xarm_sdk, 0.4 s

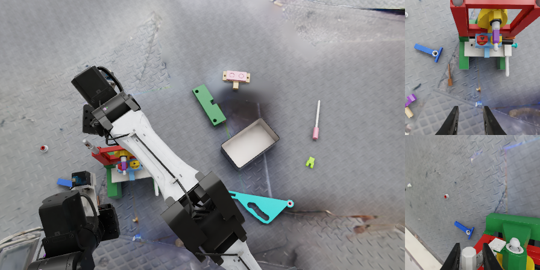R 511 107 220, 37 41 -83, -11 -87 -48, 28. L 297 138 212, 48 -6 -87, -12 -99 0, 31. Camera 165 -64 875, 34 -10 -93, -29 -96 0
right.set_servo_cartesian([511.4, 107.1, 220.0, -149.8, -16.0, -16.5])
right.set_gripper_position(253)
left.set_servo_cartesian([296.8, 138.1, 211.9, 179.7, -29.1, -6.6])
left.set_gripper_position(282)

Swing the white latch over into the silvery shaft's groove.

right.set_servo_cartesian([516.5, 99.7, 219.0, -149.8, -16.9, -16.4])
right.set_gripper_position(244)
left.set_servo_cartesian([296.7, 138.1, 211.9, 179.7, -29.0, -6.6])
left.set_gripper_position(292)
